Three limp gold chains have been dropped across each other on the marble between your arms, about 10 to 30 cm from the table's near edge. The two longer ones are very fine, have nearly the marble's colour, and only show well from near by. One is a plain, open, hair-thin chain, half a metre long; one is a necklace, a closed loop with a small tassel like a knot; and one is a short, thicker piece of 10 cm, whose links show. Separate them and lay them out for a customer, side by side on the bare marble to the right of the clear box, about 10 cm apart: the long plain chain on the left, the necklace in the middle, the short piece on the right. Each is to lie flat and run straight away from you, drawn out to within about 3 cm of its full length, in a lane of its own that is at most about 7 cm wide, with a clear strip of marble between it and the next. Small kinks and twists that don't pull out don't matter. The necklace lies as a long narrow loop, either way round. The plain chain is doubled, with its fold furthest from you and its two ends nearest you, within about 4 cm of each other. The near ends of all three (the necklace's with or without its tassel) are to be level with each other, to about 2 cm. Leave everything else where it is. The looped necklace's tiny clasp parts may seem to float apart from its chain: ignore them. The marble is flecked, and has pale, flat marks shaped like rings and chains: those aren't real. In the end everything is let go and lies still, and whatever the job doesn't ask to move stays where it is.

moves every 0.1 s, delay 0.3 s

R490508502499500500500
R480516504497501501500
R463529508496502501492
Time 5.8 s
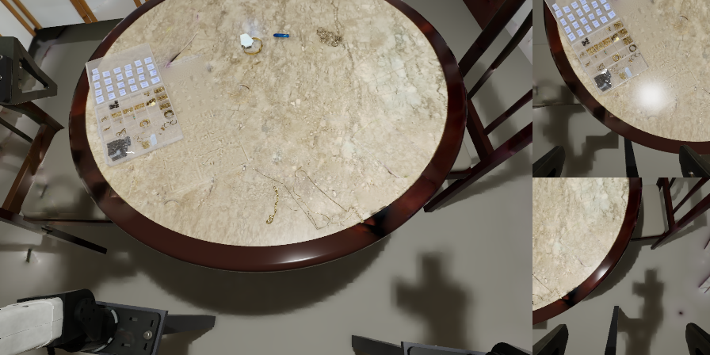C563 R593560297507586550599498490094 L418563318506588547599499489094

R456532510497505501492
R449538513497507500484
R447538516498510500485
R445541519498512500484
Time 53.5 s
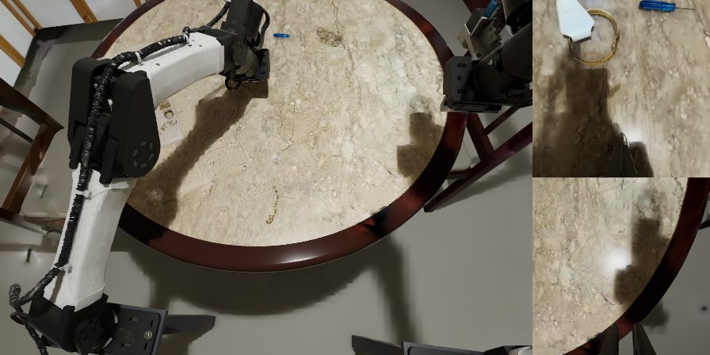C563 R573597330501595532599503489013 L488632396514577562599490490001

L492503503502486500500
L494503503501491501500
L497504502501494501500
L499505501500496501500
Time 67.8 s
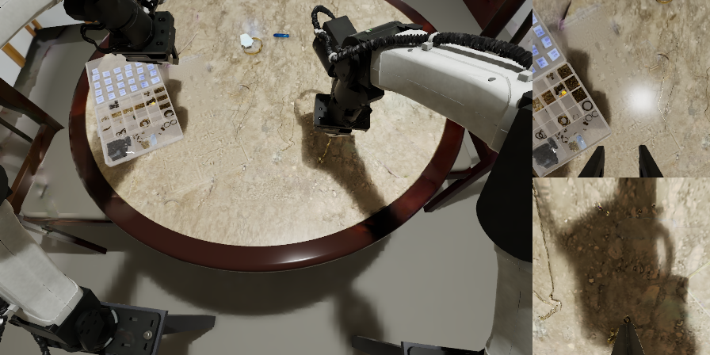C563 R529627342496598519599506491001 L450591362509591540599495487029

R505523507492491496500
R505524504492492496500
R505525502492494496500
R505526500492495497500
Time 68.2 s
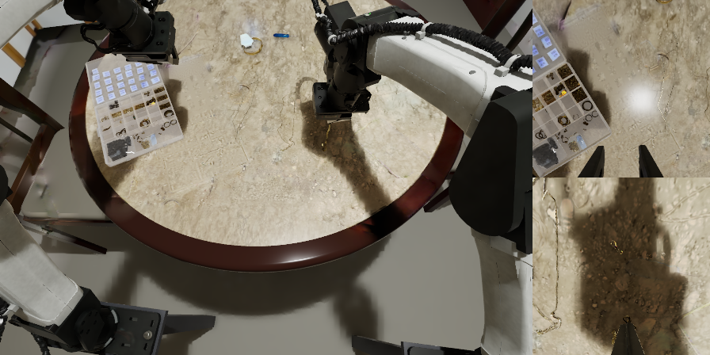C563 R530627350495598521600504505001 L450591362509591540599495487029

R505526497492496497500
R504526494493497498500
R503525493493498498500
R502525493493499498500
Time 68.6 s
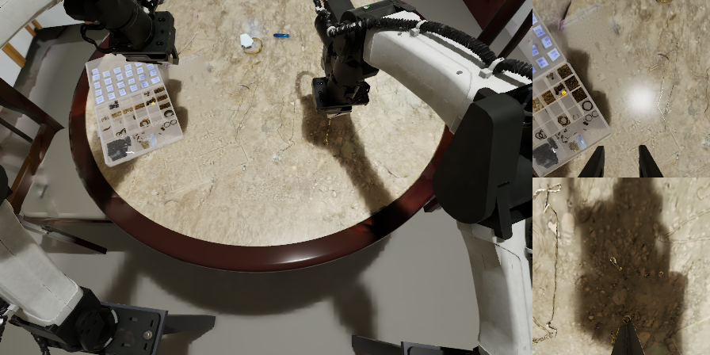C563 R530628354495598520599503510001 L450591362509591540599495487029

R502525493493499498500
R502524493493499498500
R502524493493499498500
R502524493493499498500
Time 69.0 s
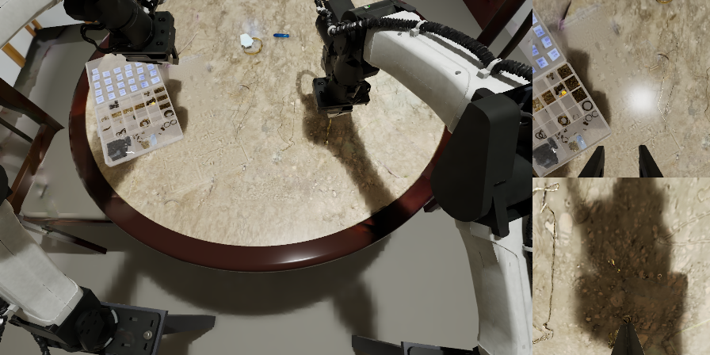C563 R531628354495598519599503512001 L450591362509591540599495487029

R502521493494499498500
R502513494496500499500
R501509494497500499500
R500506495
R500504496
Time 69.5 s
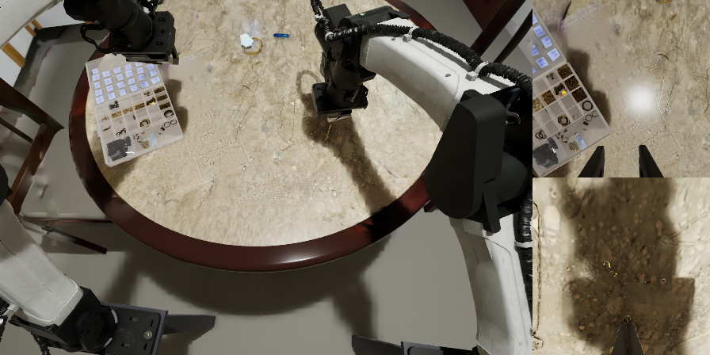C563 R531632353496599516599502512001 L450591362509591540599495487029

R500503497
R499501498
R499498501
R499497502
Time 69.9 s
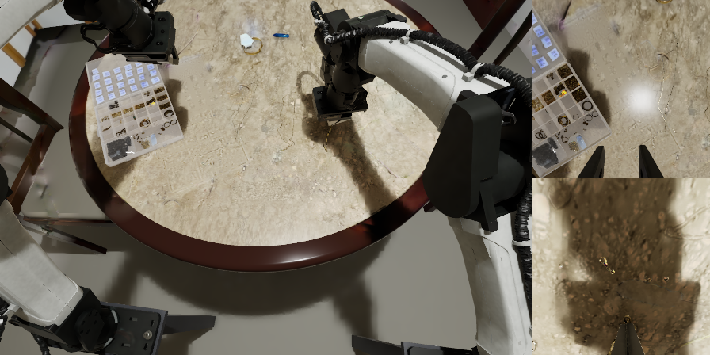C563 R531634352497599514599502512001 L450591362509591540599495487029

R499497502
R499497502
R499496503
R499496503
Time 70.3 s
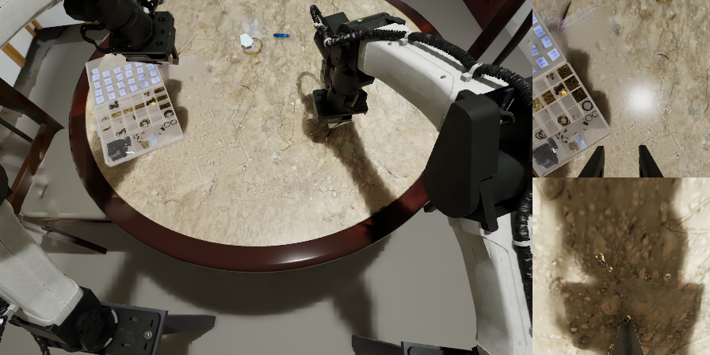C563 R532635351497599513599501512001 L450591362509591540599495487029

R500496502
R499496502
R500496502
R499496503
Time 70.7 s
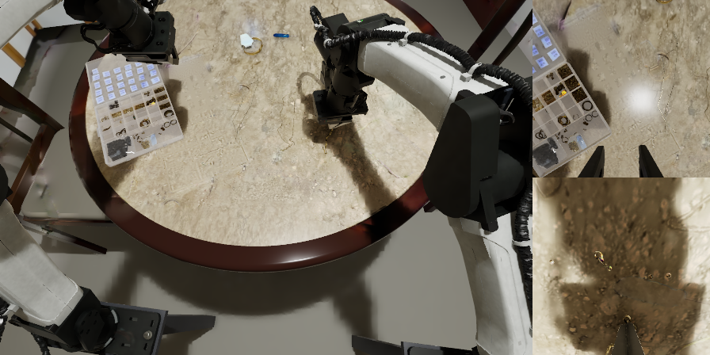C563 R532635351497599512599501512000 L450591362509591540599495487029

R500496503
R499496502
R500496504
R500497506
R501497508
R500498509
R500502506500500500513
R502508501497500499513
R503513498496500499509
R503513498496500499500
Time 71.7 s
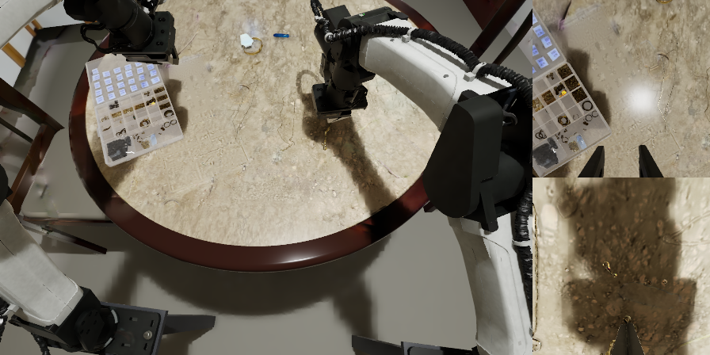C563 R531632354496599517599502512002 L450591362509591540599495487029

R504513496496500499500
R504513496495500499500
R503501497498500500500
R503487498502500501500
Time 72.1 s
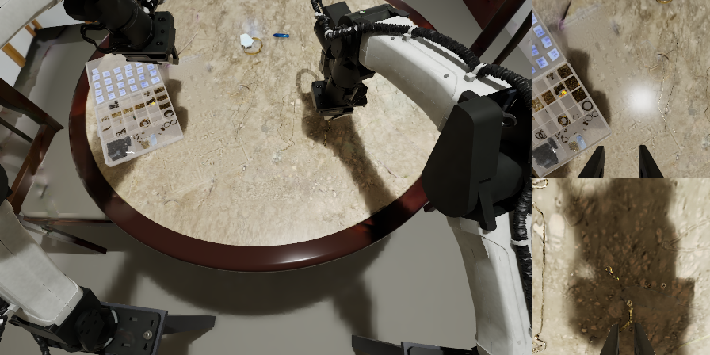C563 R530631355495598518599502512012 L450591362509591540599495487029

R503464496507502503500
R503446494511505505500
R504419495517510508511
R504401499522514511511
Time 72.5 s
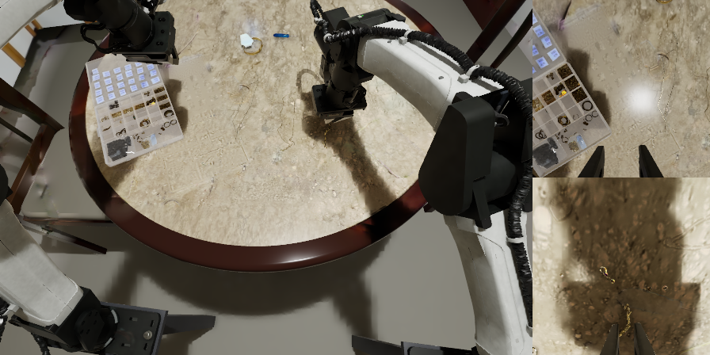C563 R531634353497599514599502512012 L450591362509591540599495487029

R504404499521516512510
R505416497518516512505
R505439496513514510506
R504455495510512508500
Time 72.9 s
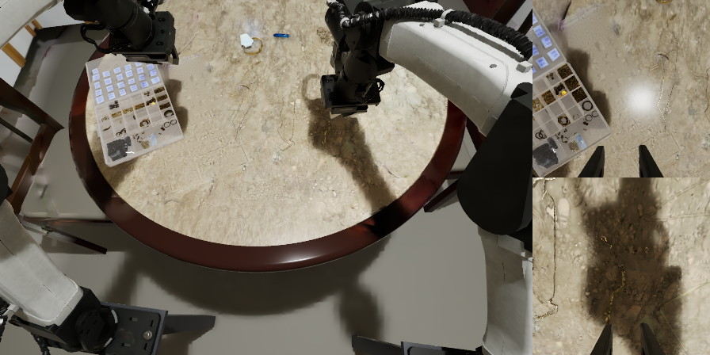C563 R533618349494597522600505505023 L450591362509591540599495487029

R502468497507508506500
R501475499507505505500
R501478500506504504500
R501478501507503504500
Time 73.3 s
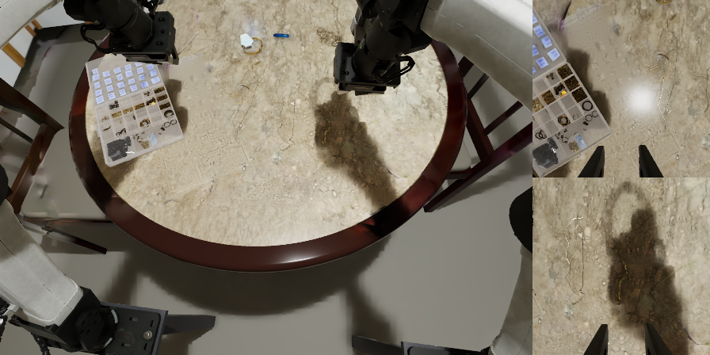C563 R535603347491594533599512494029 L450591362509591540599495487029

R500477502507502503500
R500477502507502503500
R500477502507502503500
R500483502506501502500
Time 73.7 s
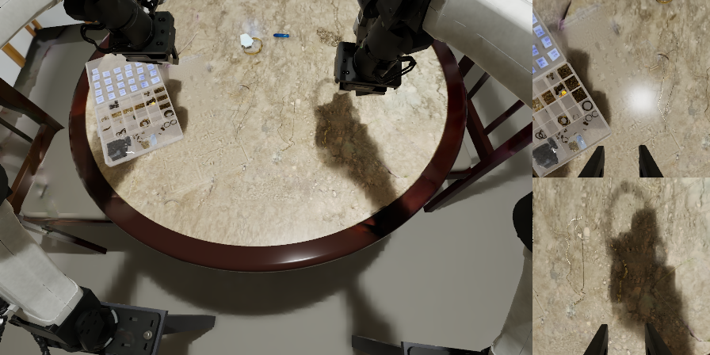C563 R535603347491594532599513492029 L450591362509591540599495487029

R500492502503501501500
R500501502
R500506502
R500506501
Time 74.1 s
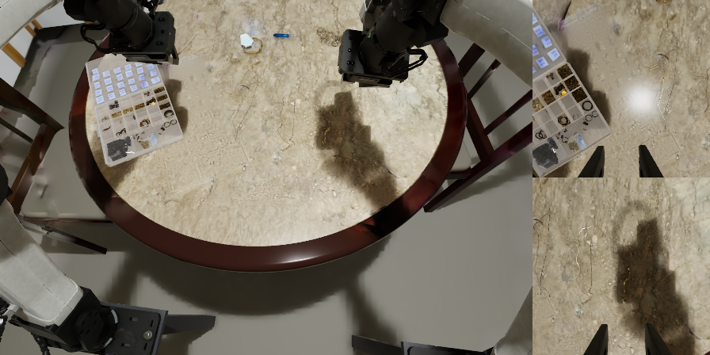C563 R535596347489592539598516491029 L450591362509591540599495487029

R500506501
R500506501
R500506501
R500506501
R500505501
R500505501
R500505500
R499505500
R500503500
hold
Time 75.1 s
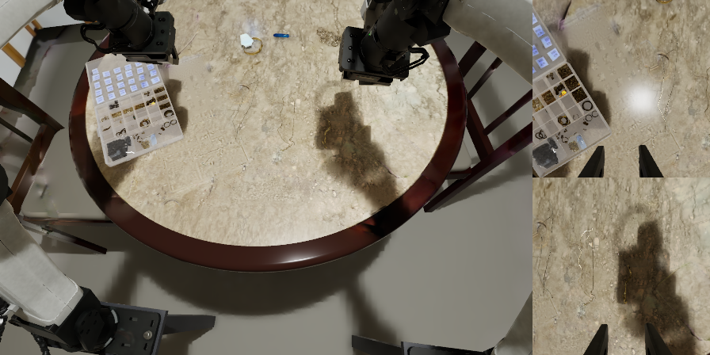C563 R535596347488591539598516491029 L450591362509591540599495487029

hold
hold
hold
hold
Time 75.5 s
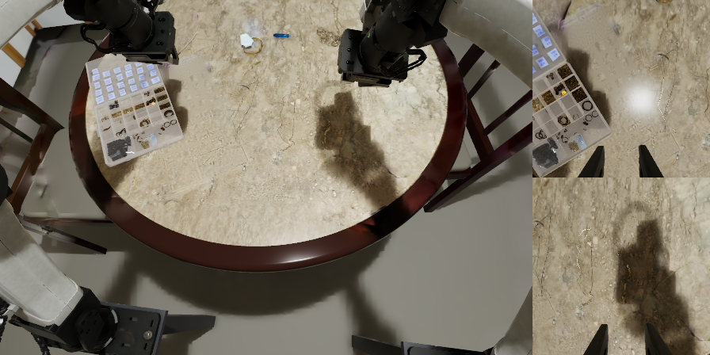C563 R535597347489592539598516491029 L450591362509591540599495487029

hold
hold
hold
hold
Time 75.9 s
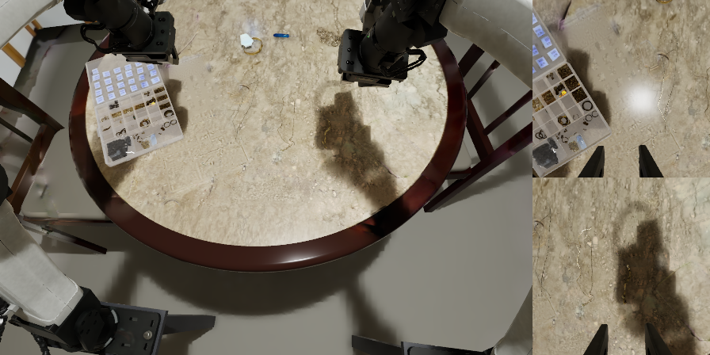C563 R535597347489592539598516491029 L450591362509591540599495487029

hold
hold
hold
hold
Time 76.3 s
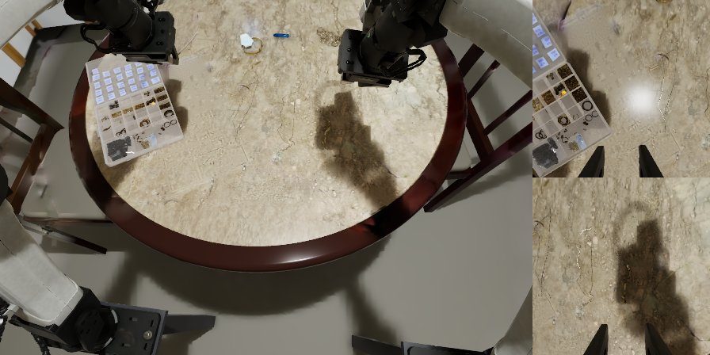C563 R535597347489592539598516491029 L450591362509591540599495487029

hold
hold
hold
hold
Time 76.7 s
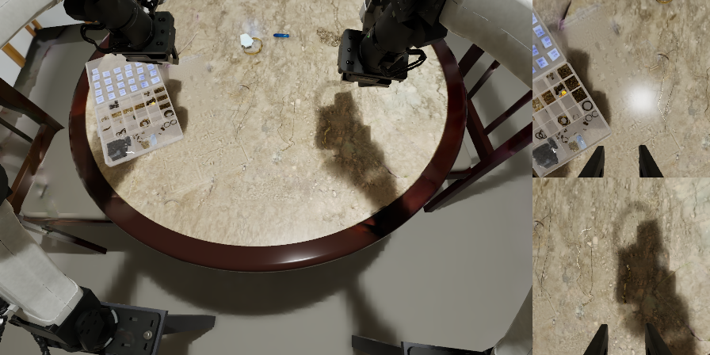C563 R535597347489592539598516491029 L450591362509591540599495487029

done
